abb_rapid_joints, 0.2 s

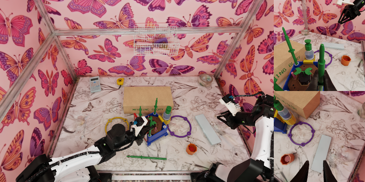R joints -35 68 67 -71 -37 -62, 248 -352 219, 54 35 -76, 54 -84 0, 27. L joints -51 61 22 29 9 2, 201 8 202, 48 -86 -15, -87 -48 0, 9. Camera -128 62 880, 64 1 -77, 0 -100 -1
T_ROB_R: MoveAbsJ [-35.3,67.8,67.2,-71.1,-36.7,-61.6], vmax, fine, tool0;
T_ROB_R: g_MoveTo 26.8;
T_ROB_L: MoveAbsJ [-51.2,60.5,21.9,29.4,9.3,1.7], vmax, fine, tool0;
T_ROB_L: g_MoveTo 9.3;

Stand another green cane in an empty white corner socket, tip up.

T_ROB_R: g_MoveTo 27.6;
T_ROB_L: MoveAbsJ [-51.8,63.1,20.0,34.3,8.2,1.9], vmax, fine, tool0;
T_ROB_L: g_MoveTo 0.0;
